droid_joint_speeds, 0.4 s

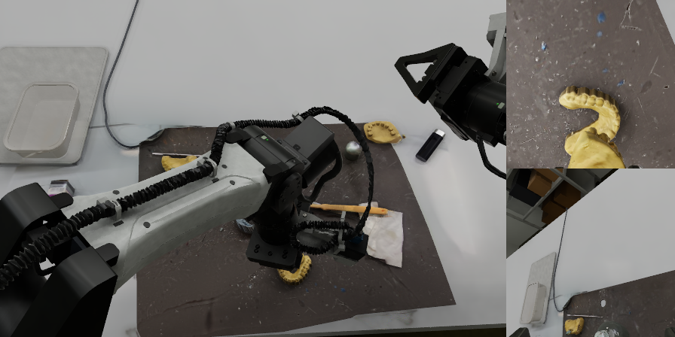R joints -16 71 61 -23 -40 29, 371 -214 270, 79 44 -42, 2 -70 -71, 79. L joints -46 101 73 -55 13 62, 212 -51 74, -8 -23 -97, -95 31 1, 36. Camera -16 7 702, 51 -1 -86, -1 -100 0

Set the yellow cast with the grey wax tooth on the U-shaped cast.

[0.00, 0.00, 0.00, 0.00, 0.00, 0.00, 0.15, -0.02, 0.02, 0.00, 0.01, -0.01, -0.01, 0.67]
